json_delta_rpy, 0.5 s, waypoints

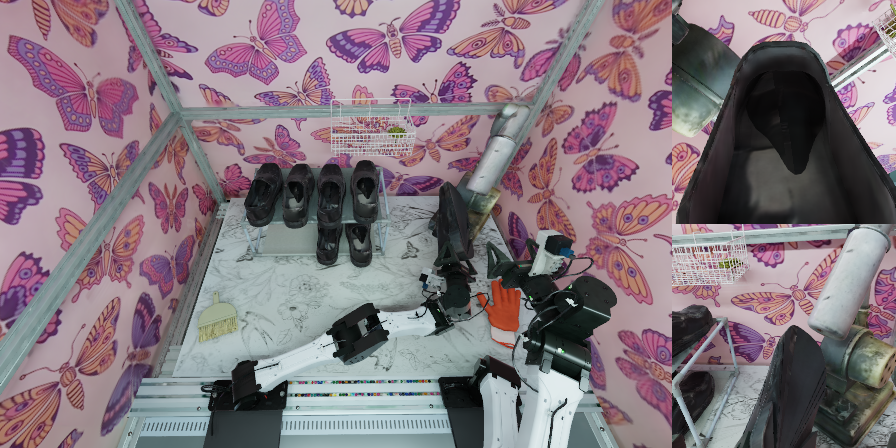R 233 -326 351, 99 10 -4, 9 -99 -3, 92. L 341 -285 175, 97 -15 17, -1 74 67, 75. Camera -127 65 868, 64 0 -77, -1 -100 -1

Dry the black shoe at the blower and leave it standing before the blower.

{"right": {"position": {"x": 0.0, "y": 0.1, "z": -0.1}}, "left": {"position": {"x": 1.2, "y": 1.8, "z": 8.9}, "rotation": {"roll": -0.7, "pitch": -0.6, "yaw": 0.6}, "grip": 0.37}}
